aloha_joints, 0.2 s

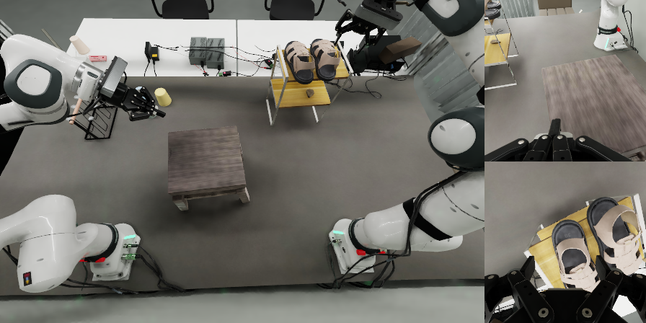R joints -5 17 13 -68 4 87 -150, 635 -420 463, 2 13 -99, 36 92 13, 88. L joints -74 -43 51 -141 -20 129 81, 389 250 398, -9 -77 -63, -99 11 0, 1. Camera -22 -8 932, 40 -3 -92, -2 -100 2
[-1.286, -0.743, 0.895, -2.459, -0.354, 2.251, 1.422, 0.01, -0.086, 0.297, 0.226, -1.194, 0.065, 1.518, -2.618, 1.00]

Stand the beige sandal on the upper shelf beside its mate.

[-1.286, -0.743, 0.895, -2.459, -0.354, 2.251, 1.422, 0.00, -0.085, 0.306, 0.226, -1.183, 0.064, 1.512, -2.619, 1.00]
